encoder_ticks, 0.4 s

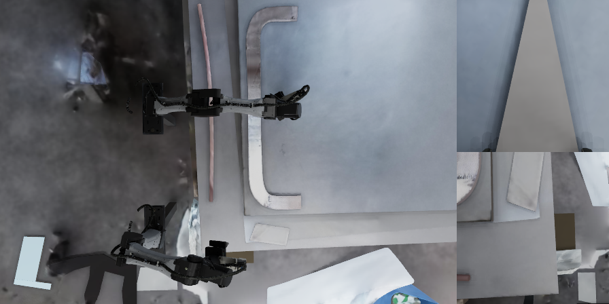R joints -14 78 99 -84 -7 -11, 279 -298 309, 48 0 -88, -2 -100 -1, 93. L joints -3 133 106 -40 -16 -31, 537 264 34, 38 25 -89, 51 -86 -2, 53. Camera 240 68 2000, 3 0 -100, 100 -2 3
1892,2931,3174,1097,1973,1925,93,2010,3566,3253,1589,1871,1700,53

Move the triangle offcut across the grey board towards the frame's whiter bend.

1892,2931,3174,1097,1973,1925,93,2010,3551,3260,1597,1867,1701,49
